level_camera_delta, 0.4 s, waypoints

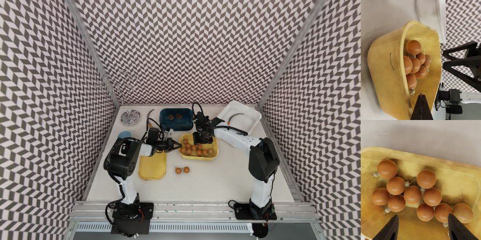R 113 780 461, -14 96 23, 98 11 13, 58. L -6 806 447, 94 31 15, 34 -92 -17, 0. Camera 882, 0 78 63, 100 0 0

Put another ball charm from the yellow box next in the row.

R504503516503512503501 L498510497496499503500
